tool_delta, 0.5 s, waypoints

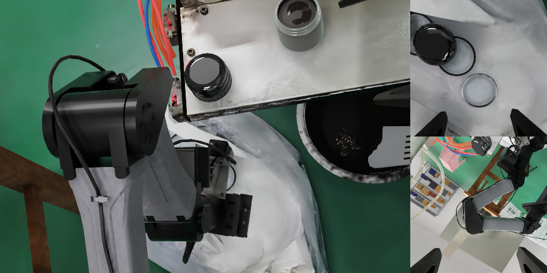R 33 462 224, -91 42 1, 26 59 -77, 89. L -207 939 183, 7 97 24, 98 -2 -20, 75. Camera 1013, -24 92 31, 97 25 0

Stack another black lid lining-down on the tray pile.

R494500500502497499501 L500500499499501499501
